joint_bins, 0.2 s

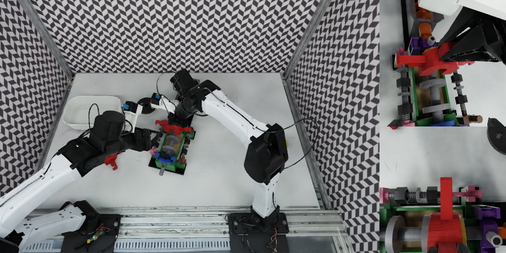R joints 37 110 103 -57 -17 -34, 338 17 175, 14 48 -87, 96 -27 1, 14. L joints -39 60 51 -27 4 -26, 256 88 224, 58 -57 -58, -40 -82 40, 68. Camera -119 -39 880, 52 -1 -85, -1 -100 1

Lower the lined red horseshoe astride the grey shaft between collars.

128 128 128 128 128 128 0 128 128 128 128 128 128 165
